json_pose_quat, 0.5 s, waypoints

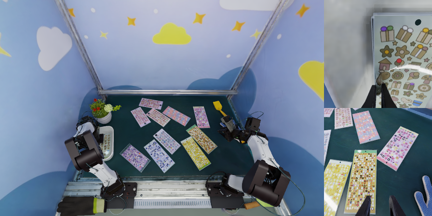R 304 -322 151, 61 44 -66, 58 -82 -1, 28. L 256 497 37, -3 19 -98, 20 -96 -19, 9. Camera -123 65 893, 64 -1 -77, 0 -100 1
{"right": {"position": [0.304, -0.322, 0.151], "rotation": [0.129, -0.870, -0.274, -0.390], "gripper": 0.028}, "left": {"position": [0.256, 0.497, 0.037], "rotation": [0.097, -0.990, -0.101, 0.007], "gripper": 0.009}}

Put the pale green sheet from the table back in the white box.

{"right": {"rotation": [0.129, -0.870, -0.273, -0.391]}, "left": {"position": [0.253, 0.496, 0.030], "rotation": [0.096, -0.991, -0.093, 0.014], "gripper": 0.002}}
